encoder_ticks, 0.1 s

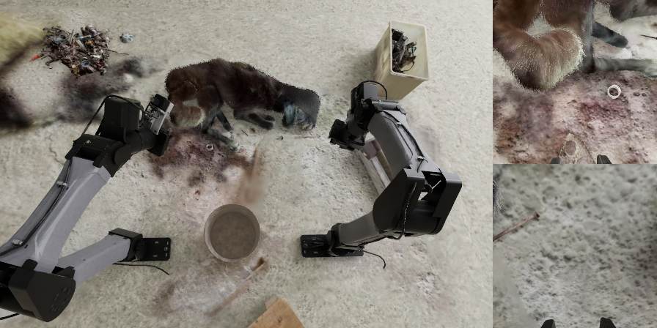R joints -6 95 73 -60 1 19, 327 -343 105, 13 -2 -99, -42 -91 -4, 31. L joints -15 70 59 -40 9 11, 318 202 192, 55 -30 -77, -49 -87 -1, 25. Camera -8 1 818, 34 -4 -94, -2 -100 4
1979,3131,2883,1369,2060,2260,31,1876,2849,2722,1594,2152,2178,25

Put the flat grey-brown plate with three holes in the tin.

2053,3148,2895,1404,2123,2416,30,1787,2792,2686,1534,2101,2122,21
